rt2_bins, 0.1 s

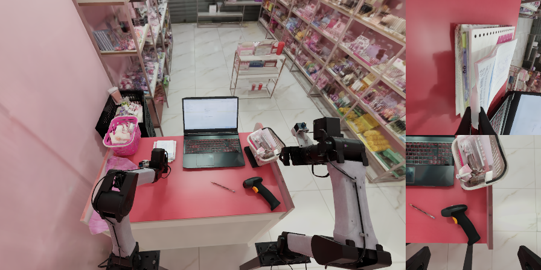R 274 -347 326, 48 2 -87, 1 -100 -2, 95. L 482 222 43, 75 -1 -67, 67 -1 75, 9. Camera -81 24 901, 65 -4 -76, -6 -100 -1

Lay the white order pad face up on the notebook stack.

0 128 128 128 128 128 128 0 128 128 128 128 128 128 255
